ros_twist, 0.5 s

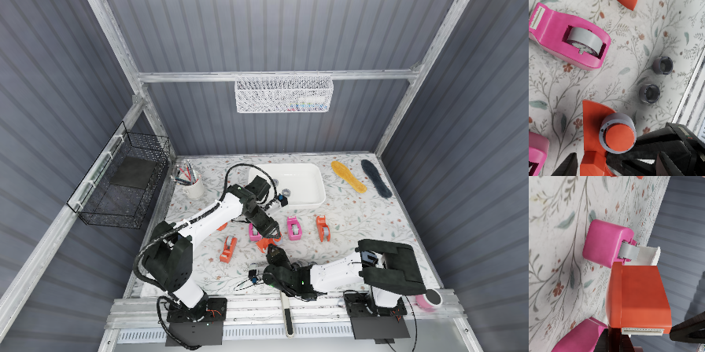R 186 43 82, 86 31 -41, 33 29 90, 9. L 223 36 144, -13 -51 -85, -81 -43 39, 58. Camera -121 66 886, 63 0 -77, -2 -100 -1

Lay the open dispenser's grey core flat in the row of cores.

right_twist: {linear: {x: 0.000, y: 0.000, z: 0.000}, angular: {x: 0.00, y: 0.00, z: 0.00}}
right_gripper: {position: 0.000}
left_twist: {linear: {x: 0.000, y: 0.000, z: 0.000}, angular: {x: 0.00, y: 0.00, z: 0.00}}
left_gripper: {position: 0.058}
